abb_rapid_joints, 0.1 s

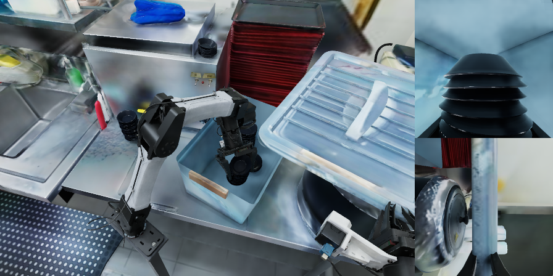R joints -55 43 59 -18 -77 -93, 225 -266 425, 93 36 -1, 0 1 100, 15. L joints -14 118 100 -84 38 -68, 317 46 134, -31 -56 -77, 85 -52 3, 75. Camera -94 -139 784, 53 41 -74, 61 -79 0
T_ROB_R: MoveAbsJ [-55.5,43.2,59.1,-18.4,-76.7,-92.8], vmax, fine, tool0;
T_ROB_R: g_MoveTo 15.2;
T_ROB_L: MoveAbsJ [-13.8,118.0,99.8,-84.4,37.9,-67.6], vmax, fine, tool0;
T_ROB_L: g_MoveTo 75.0;

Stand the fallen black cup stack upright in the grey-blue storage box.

T_ROB_R: g_MoveTo 0.0;
T_ROB_L: MoveAbsJ [-14.0,121.7,94.8,-82.1,41.4,-64.6], vmax, fine, tool0;
T_ROB_L: g_MoveTo 33.5;
